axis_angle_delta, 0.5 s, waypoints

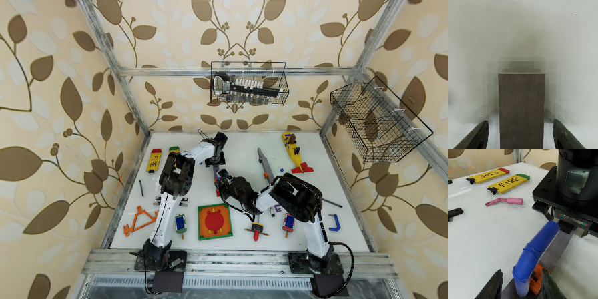R 341 86 62, 64 69 -33, 73 -68 0, 36. L 485 114 20, 33 5 -94, 18 -98 1, 62. Camera -124 31 871, 64 3 -77, 2 -100 -2

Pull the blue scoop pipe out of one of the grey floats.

right position: 0.0 0.1 0.0; rotation: 0.39 0.07 0.92 0.1; gripper: 0.0
left position: -0.1 0.0 -0.1; rotation: 0.06 0.50 -0.87 0.4; gripper: 0.0
